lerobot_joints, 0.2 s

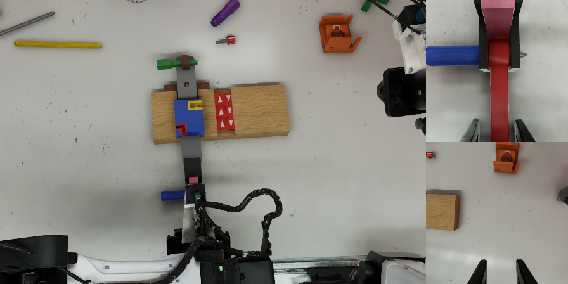R joints -4 74 71 -63 -5 -11, 292 -314 202, 41 6 -91, 13 -99 0, 30. L joints -87 109 63 -45 -31 -90, 100 -5 17, 51 4 -86, 5 -100 -2, 33. Camera 0 0 854, 31 -5 -95, -3 -100 4
{"right_j1.pos": -4.3, "right_j2.pos": 73.9, "right_j3.pos": 70.6, "right_j4.pos": -63.2, "right_j5.pos": -5.3, "right_j6.pos": -11.1, "right_grip.pos": 32, "left_j1.pos": -87.4, "left_j2.pos": 108.7, "left_j3.pos": 62.7, "left_j4.pos": -44.6, "left_j5.pos": -31.1, "left_j6.pos": -89.5, "left_grip.pos": 36}

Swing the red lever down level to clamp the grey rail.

{"right_j1.pos": -4.3, "right_j2.pos": 73.9, "right_j3.pos": 70.6, "right_j4.pos": -63.2, "right_j5.pos": -5.3, "right_j6.pos": -11.1, "right_grip.pos": 33, "left_j1.pos": -88.9, "left_j2.pos": 106.6, "left_j3.pos": 64.5, "left_j4.pos": -48.5, "left_j5.pos": -32.2, "left_j6.pos": -91.4, "left_grip.pos": 36}
